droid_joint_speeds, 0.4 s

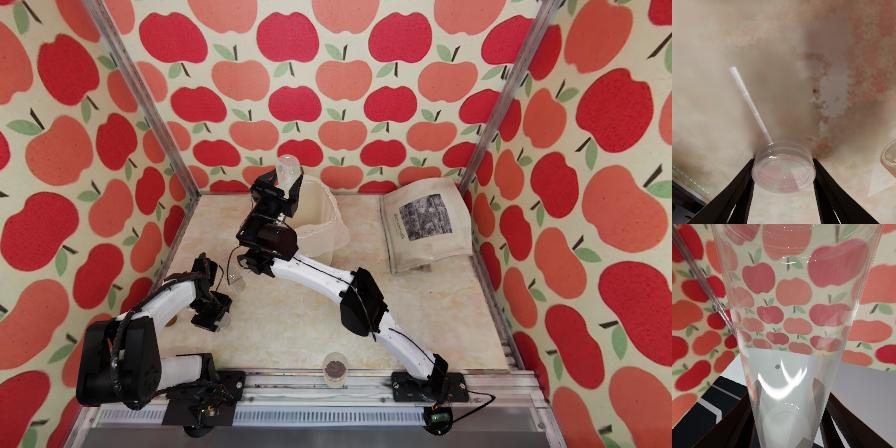R joints 63 139 136 78 78 116, 372 69 438, 90 -39 21, 36 92 17, 53. L joints 5 73 34 -50 1 -69, 177 312 17, 1 -3 -100, 96 -29 2, 55. Camera -146 -42 877, 64 0 -77, 1 -100 1

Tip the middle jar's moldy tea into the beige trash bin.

[0.00, -0.01, -0.01, -0.03, 0.01, 0.01, 0.58, -0.01, 0.00, 0.00, 0.00, -0.01, -0.01, 0.54]
